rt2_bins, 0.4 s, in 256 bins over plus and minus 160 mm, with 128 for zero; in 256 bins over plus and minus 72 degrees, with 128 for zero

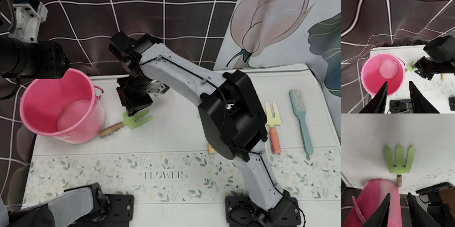R 277 156 87, -21 40 -89, -86 -50 -2, 37. L 280 266 309, 50 -3 -87, -2 -100 2, 44. Camera -3 0 700, 40 4 -92, 2 -100 -4

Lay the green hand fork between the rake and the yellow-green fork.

0 129 128 128 128 128 128 156 128 128 128 128 128 128 136
